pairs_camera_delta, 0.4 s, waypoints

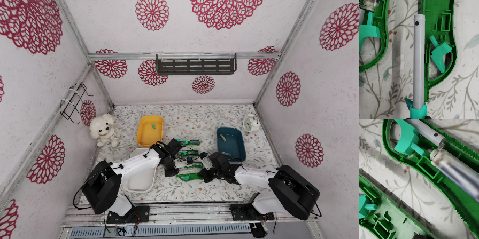R 112 313 864, -63 34 69, 71 -11 70, 0. L -20 279 825, 30 59 75, 12 76 -64, 11. Camera 880, 0 -64 -77

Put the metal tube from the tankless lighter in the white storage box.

R: position x=+1 y=+2 z=+2 rotation rx=-0.8 ry=+0.3 rz=+0.2 | L: position x=-121 y=-62 z=-71 rotation rx=-1.6 ry=-18.4 rz=-18.1 grip=-11
